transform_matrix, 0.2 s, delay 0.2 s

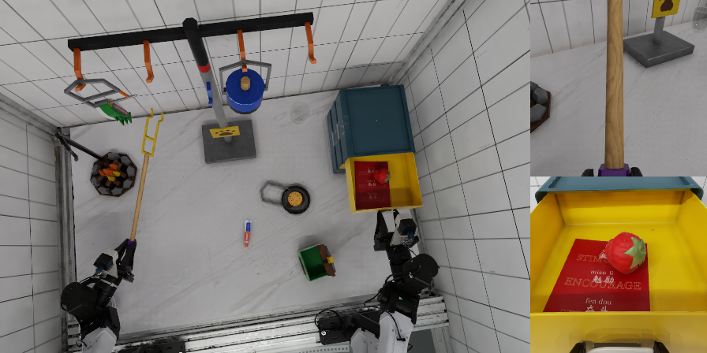R 315 -421 195, 94 -5 -32, -6 -100 -2, 42. L 336 305 135, 83 -49 -27, -50 -86 2, 20. Camera 283 -74 1164, 19 -3 -98, -14 -99 0
right matrix: 0.322 -0.058 0.945 0.315 -0.034 -0.998 -0.050 -0.421 0.946 -0.016 -0.324 0.195; gripper: 0.042
left matrix: 0.241 -0.503 0.830 0.336 -0.119 -0.864 -0.489 0.305 0.963 0.019 -0.269 0.135; gripper: 0.020

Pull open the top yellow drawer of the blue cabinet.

right matrix: 0.321 -0.058 0.945 0.309 -0.033 -0.998 -0.050 -0.421 0.946 -0.015 -0.323 0.207; gripper: 0.056
left matrix: 0.243 -0.502 0.830 0.336 -0.118 -0.865 -0.488 0.305 0.963 0.021 -0.270 0.135; gripper: 0.009
